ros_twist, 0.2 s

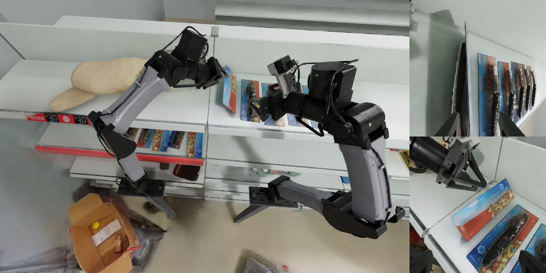R 195 -146 444, 66 59 -46, 67 -74 1, 91. L 329 -25 385, 47 -67 -58, -5 -67 74, 41. Camera -195 4 842, 51 3 -86, 7 -100 1

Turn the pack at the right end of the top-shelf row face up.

right_twist: {linear: {x: -0.012, y: -0.007, z: 0.003}, angular: {x: 0.03, y: 0.01, z: 0.04}}
right_gripper: {position: 0.092}
left_twist: {linear: {x: 0.006, y: 0.009, z: -0.019}, angular: {x: 0.05, y: 0.10, z: 0.04}}
left_gripper: {position: 0.040}
